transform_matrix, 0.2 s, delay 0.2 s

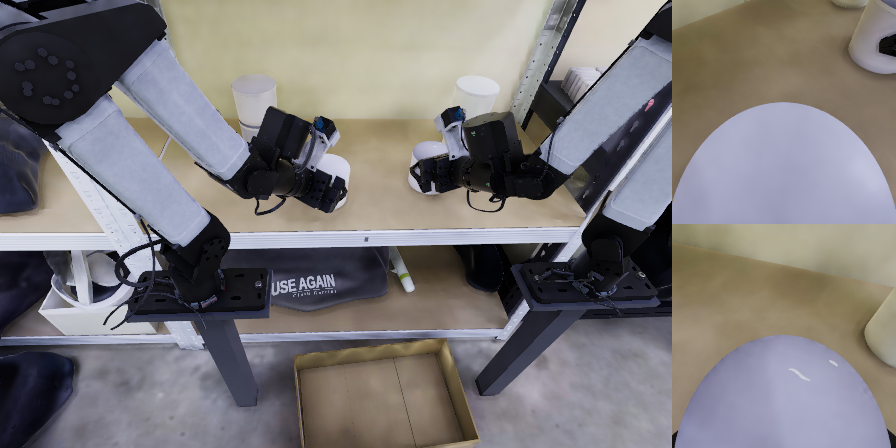R 278 -113 523, 82 30 -49, 35 -94 1, 88. L 229 115 516, 61 -50 -61, -64 -77 0, 87. Camera -314 133 970, 69 -6 -72, -5 -100 3
right matrix: 0.457 0.353 0.816 0.278 0.181 -0.936 0.303 -0.113 0.871 0.009 -0.492 0.523; gripper: 0.088
left matrix: 0.468 -0.638 0.612 0.229 -0.391 -0.770 -0.504 0.115 0.793 -0.003 -0.609 0.516; gripper: 0.087

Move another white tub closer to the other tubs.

right matrix: 0.460 0.354 0.814 0.276 0.180 -0.935 0.304 -0.114 0.869 0.006 -0.494 0.543; gripper: 0.072
left matrix: 0.464 -0.638 0.614 0.230 -0.387 -0.770 -0.507 0.116 0.797 -0.003 -0.605 0.537; gripper: 0.072
